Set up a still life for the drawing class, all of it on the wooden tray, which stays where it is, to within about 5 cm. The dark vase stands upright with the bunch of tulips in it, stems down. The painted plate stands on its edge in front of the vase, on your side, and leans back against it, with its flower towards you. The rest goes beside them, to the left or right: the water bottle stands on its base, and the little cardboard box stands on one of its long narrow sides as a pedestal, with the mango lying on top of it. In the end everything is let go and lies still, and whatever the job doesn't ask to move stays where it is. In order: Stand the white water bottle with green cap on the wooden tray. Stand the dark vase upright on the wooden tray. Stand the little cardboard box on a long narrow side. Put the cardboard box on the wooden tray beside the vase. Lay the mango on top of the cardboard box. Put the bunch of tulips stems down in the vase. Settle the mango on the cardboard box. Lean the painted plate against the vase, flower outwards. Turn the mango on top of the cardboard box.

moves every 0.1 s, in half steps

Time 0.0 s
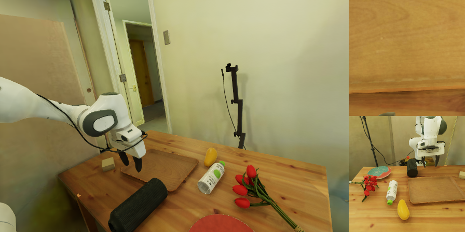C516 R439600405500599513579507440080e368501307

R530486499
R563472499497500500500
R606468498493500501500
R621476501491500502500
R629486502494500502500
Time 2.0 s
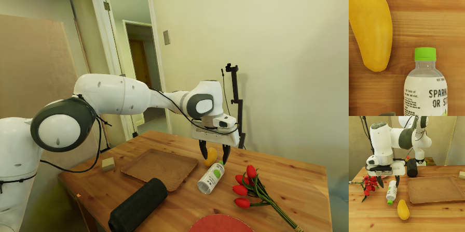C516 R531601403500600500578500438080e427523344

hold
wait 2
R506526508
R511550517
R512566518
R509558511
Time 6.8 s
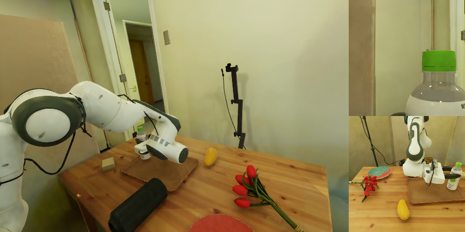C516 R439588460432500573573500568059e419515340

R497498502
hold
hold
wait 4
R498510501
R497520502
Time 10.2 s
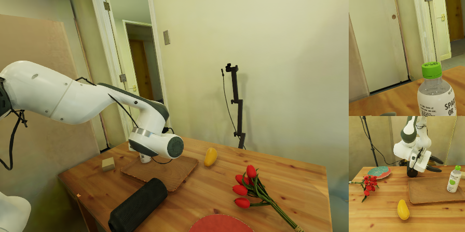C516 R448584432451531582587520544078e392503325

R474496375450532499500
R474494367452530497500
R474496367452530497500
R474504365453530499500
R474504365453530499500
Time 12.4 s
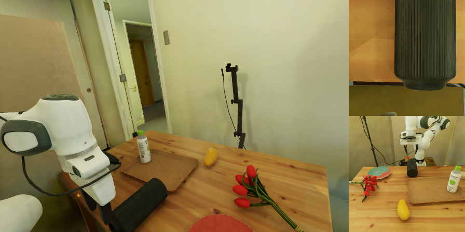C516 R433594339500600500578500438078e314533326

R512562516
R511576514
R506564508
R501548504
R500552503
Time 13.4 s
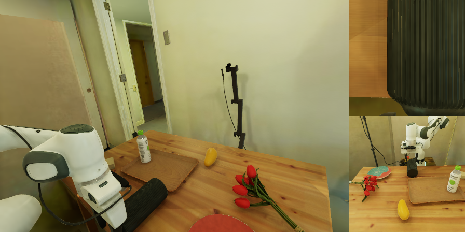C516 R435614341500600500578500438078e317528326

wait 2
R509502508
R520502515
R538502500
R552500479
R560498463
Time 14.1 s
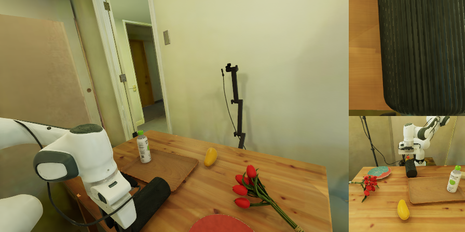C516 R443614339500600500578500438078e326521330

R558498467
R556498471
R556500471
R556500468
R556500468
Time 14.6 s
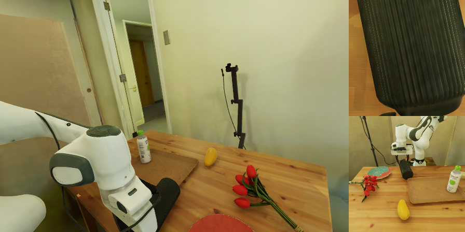C516 R457614331500600500578500438078e342511334

R544500475
R533500484
R513498494
R503498498
hold
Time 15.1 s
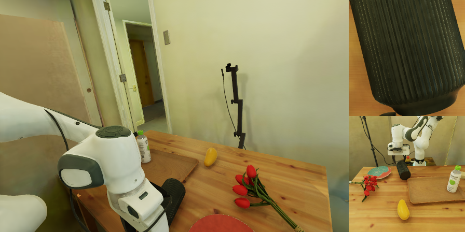C516 R463614328500600500578500438078e350507334

hold
R495476494
R491452489
R486432486
R485434484
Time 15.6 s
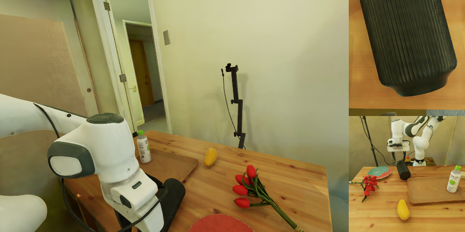C516 R461604326500600500578500438078e344510334

R491420489515490493500
R495400494532478485500
R496392501545472482460
R497402505545470482460
R503428508545472482462e489496435
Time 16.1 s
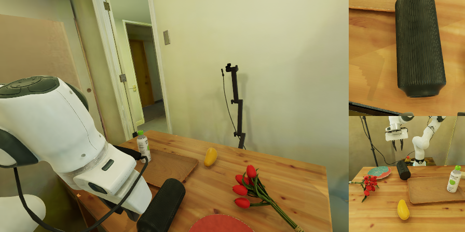C516 R460579326511594532590504457039e335513326

R502446506543472481481e493494434
R502476509542470482493
R503494508542470482500
R504526505545470482500
R505544503545472482500
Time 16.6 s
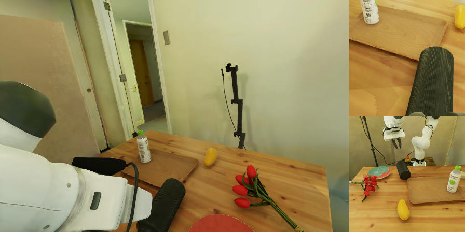C516 R460577328511571569599499484026e339511311

R505574503543472481500
R507592502543472481500
R506606501539476484500
R507604499534478485500e654464456
R507576499526482487500e641478478
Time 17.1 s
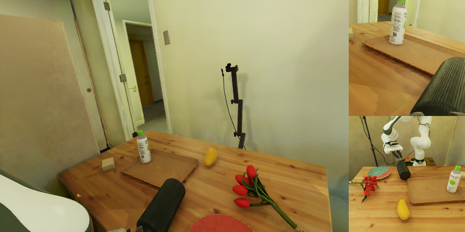C516 R460601329501542591599486505026e364502299

R508558497521486491500
R505524496509494495500
R503508498
R502494499
hold
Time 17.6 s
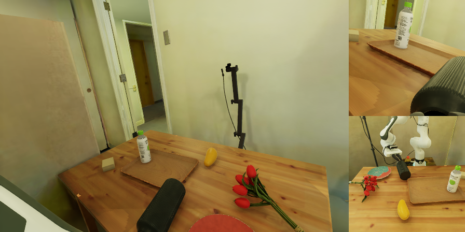C516 R460606328499536593598482508026e379501299

hold
hold
hold
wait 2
R495522507
R489544512
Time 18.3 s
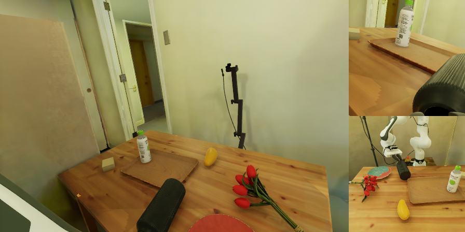C516 R459609329498537593598483508026e380501299

R491546520
R497530525
R503510526
R500510528
R500508526
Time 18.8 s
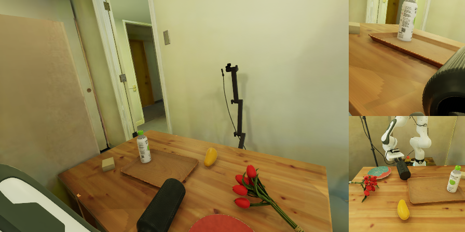C516 R458616335498537593598483509026e385501301

R501506520
R502502509
hold
R500498503502494499500
R499496506502486499500
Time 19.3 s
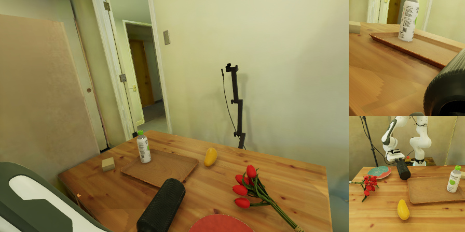C516 R458616337496536593598482511026e387501302

R499496506501480502493
R501496504500478503493
R500496503501480502493
R501496502501484502500
R500498500501492502500
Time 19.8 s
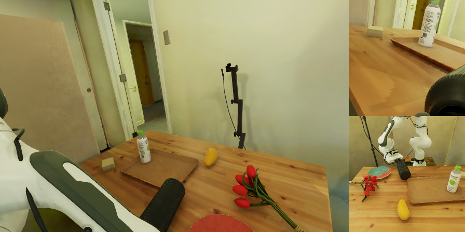C516 R458616338480536591595484527017e397502306

hold
hold
hold
hold
R500496500500500500483
R500498500500500500483
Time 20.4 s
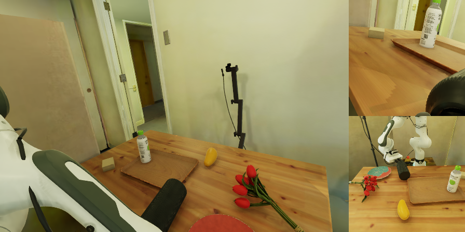C516 R458615338479535591595483528015e397502307

R500500500500500500485
R500502500500500500485
R500502500500500500485
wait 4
R500482500
R500462500
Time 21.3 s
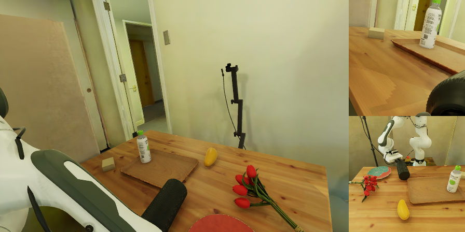C516 R458614338479536591595484528015e395502306

R500444500
R498440501
R499426511489506506490
R499410521477510510490
R501390543472512510490
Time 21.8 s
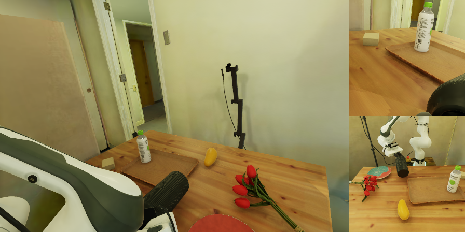C516 R459597341482545587597492524014e373501299

R495394555473512514490
R500412574471510518490
R505416583471512518490
R504418589472512517490
R502424593474514516490
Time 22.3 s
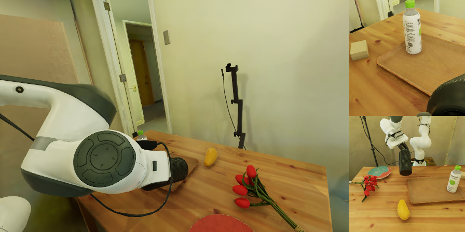C516 R459576361481564574598513513014e356504300

R503436600474512518490
R504442604474512518490
R506452607472512520490
R508458606472514520490
R505464609473514521490
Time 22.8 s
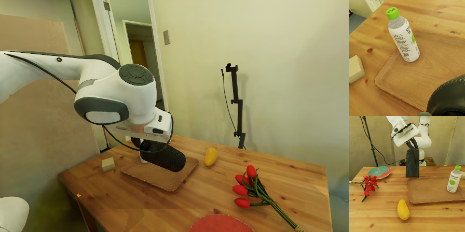C516 R459565389476578558594533495014e364502308

R506466610475512523490
R504474612473512524490
R507480612473512524490
R504486612473514527490
R504488612472514530490
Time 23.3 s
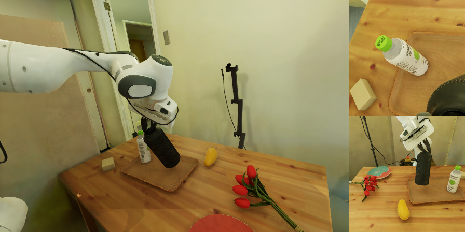C516 R460564418462583542582551474014e386501322

R506496610472516532490
R505502609471516534490
R504506592472514532490
R503504577475514530490
R503500549483510524490
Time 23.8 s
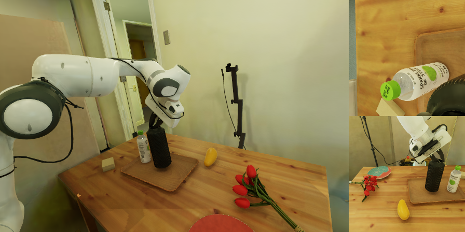C516 R461569442443577529560563450014e412511339

R499496534488506517490
R500490516495504507490
R498484504
R496482498
R496486498
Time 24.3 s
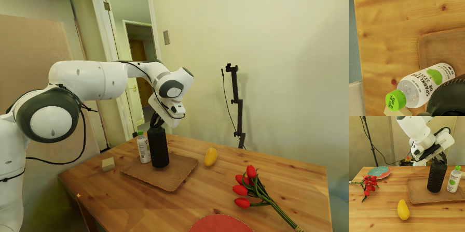C516 R461569446440575527555564447014e417515343

R498490497
R499490498
R499490498
R499494498
hold
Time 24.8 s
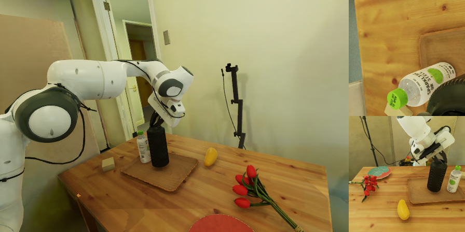C516 R461568445440575527555564446014e416515343

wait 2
R500502500503504500490
R501504502507506499490
R503508500510508497490
R503510500509506498490
R501516502507504499490
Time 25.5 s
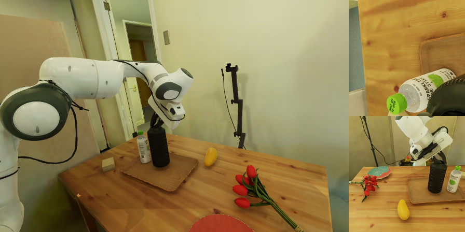C516 R461570445442574534553566448014e414512340

R501520502
R501520502
R500514500
R501506502
hold
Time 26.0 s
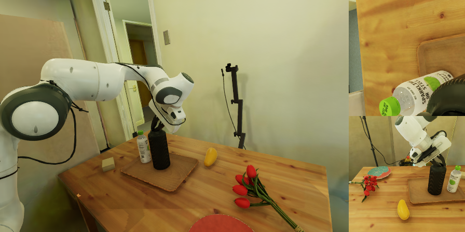C516 R462573445442573535553567448014e414512340

R500500503502502499514
R500500503502502499505
hold
R500506500
R502506499
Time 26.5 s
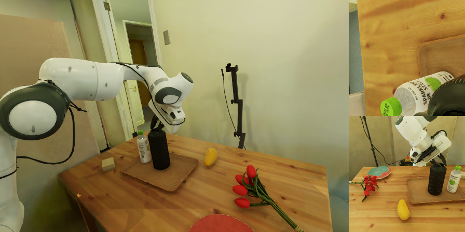C516 R461573446442573536553567448019e413512340

hold
hold
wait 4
R514480492
R526460484
R537442476
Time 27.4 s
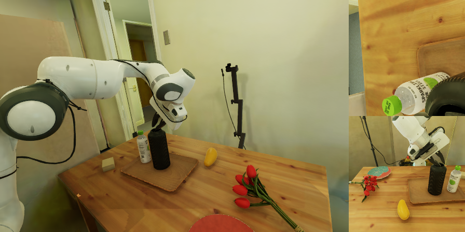C516 R465568443443574537553567448019e413512339

R538444477
R522450483507492492500
R507452487513484484500
R452458495521478475540
R409468501529472469540
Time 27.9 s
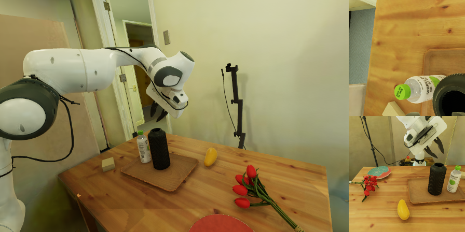C516 R464555440448576539569564465043e409509335

R375490507529474466540
R370500507528478470526
R375518507526478474513
R378530507526480474500
R381542508524480476500
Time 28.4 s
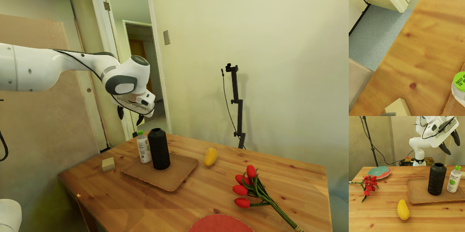C516 R430557442460578547588547497078e379500321

R381550508524480476500
R392566509523482477500
R399576508523484477500
R408588507521484478500
R415594506521482478500
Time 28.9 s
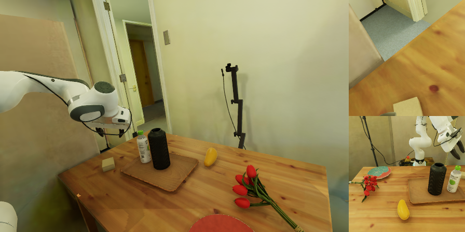C516 R403576444467576556594525522078e363501310

R430604505519484479500
R438610506519486482500
R454608506518486483500
R463606509516486485500
R479582509514490489500
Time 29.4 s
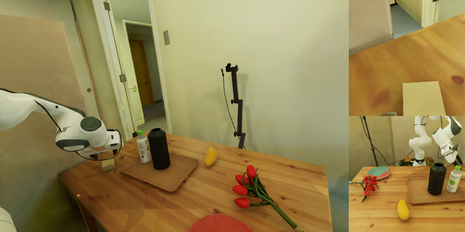C516 R390604444471573563593504537078e366501312

R485562507511492491500
R492524506506496495500
R497504505
R498494504
R497498502
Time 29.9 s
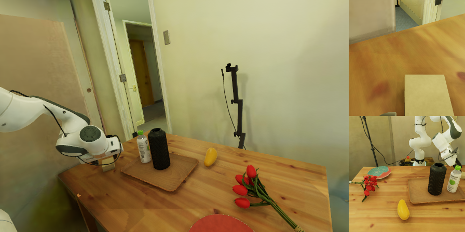C516 R389609444472571565592500540078e370500317

hold
hold
hold
hold
hold
R490510526
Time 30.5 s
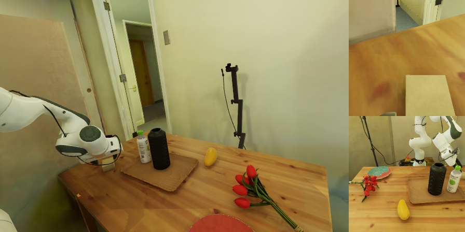C516 R388609445472571564592500540078e371500318

R480520549
R483534552
R491540533
R497538515
R496538511
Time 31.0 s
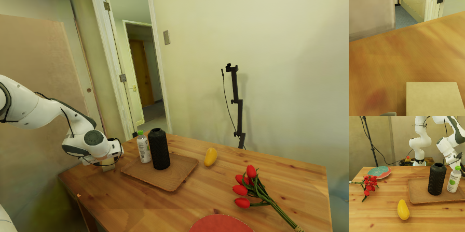C516 R384618453472571564592501540078e378501331

R497530510
R501520507
R501504504503500500471
R500502500503500500471
R500500500500500500484
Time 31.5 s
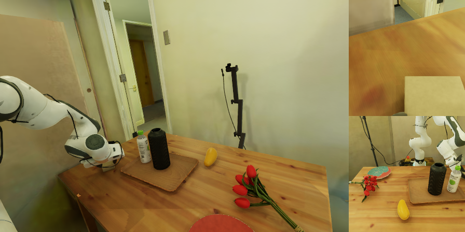C516 R384622455471571565592500540056e381502335

R502500499500500500493
R502500499500500500493
R502500499500500500493
R502500499500500500504
hold
R502500499500500500490
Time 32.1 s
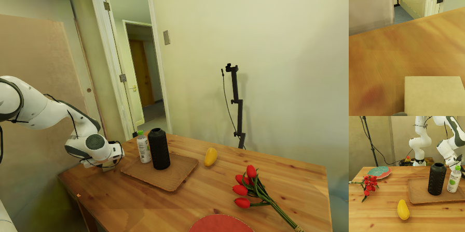C516 R384622455471571565592501540056e380502334

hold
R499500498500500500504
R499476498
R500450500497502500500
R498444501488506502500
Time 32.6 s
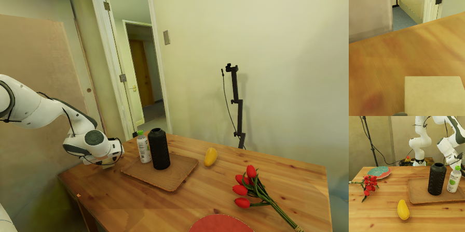C516 R385615455472571564592501538058e378501331

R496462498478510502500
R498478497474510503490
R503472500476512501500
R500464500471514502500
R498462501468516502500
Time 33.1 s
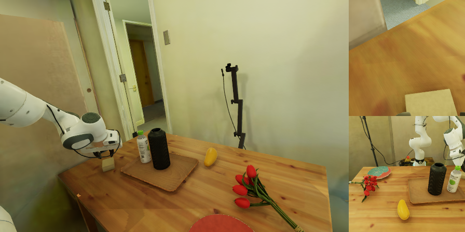C516 R384608454476584549596511526050e374500325

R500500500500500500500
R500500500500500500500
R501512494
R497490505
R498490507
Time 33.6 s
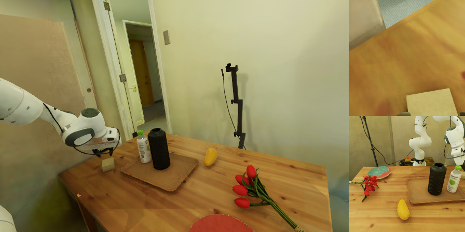C516 R384606454477586546596512525050e373500324

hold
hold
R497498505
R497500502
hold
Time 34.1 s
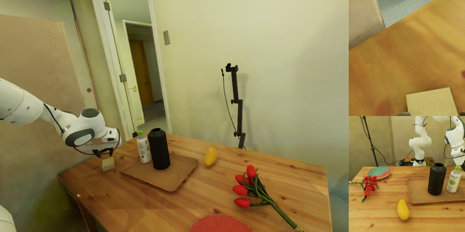C516 R384607454477585547596513524050e373500324

hold
hold
hold
R500502500510496500529
R500504500519492498529
R502514496527490496516
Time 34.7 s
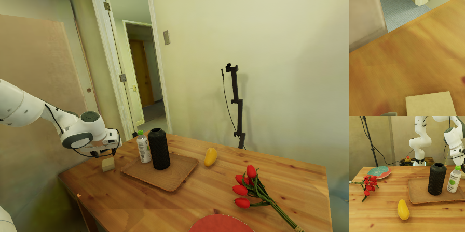C516 R384607454476581553595509529077e373500324

R500516497532488495500
R503524498529490498500
R503528498524490499500
R502534503514494499500
R496536511
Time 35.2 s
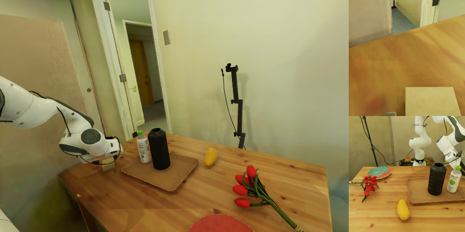C516 R385615453473570566593500537078e377501328

R494532515
R496528511
R498516507
R499510506
R499502506500500500469
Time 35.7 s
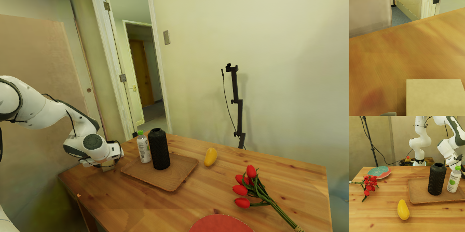C516 R384621455473570566593500537071e380502334

R500500503500500500469
R498498501500500500483
R498498501500500500492
R500498500500500500492
R500498500500500500492
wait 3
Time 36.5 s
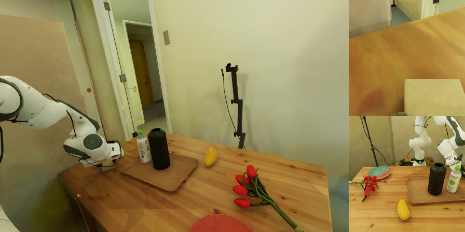C516 R384621455473571566593500537056e380502334

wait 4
R500474500
R500448500
R499446498491506502490
R498468494480510503490
R499482498474510503490
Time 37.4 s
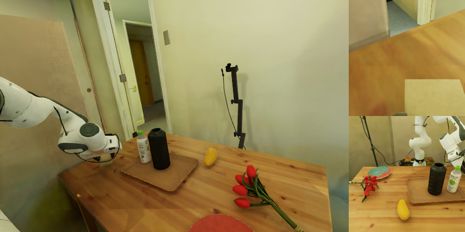C516 R384611455476576561594504532056e376501327

R503474500477510503490
R503468498474512503490
R502468496470514504490
R500462500463518504490
R504458502457520506490
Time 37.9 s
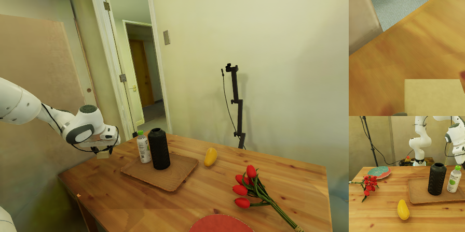C516 R383603454479589541598515516056e374501325

R505462503449522507490
R504466505447524507490
R502478509447524507490
R502484509447524507490
R501496507448524508490
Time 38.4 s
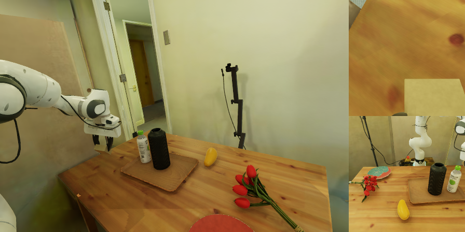C516 R384597454478598500596522484056e385504338

R501502507448524508490
R499512508448524508490
R499516508447522507490
R499528508448522508490
R501534507448524508490
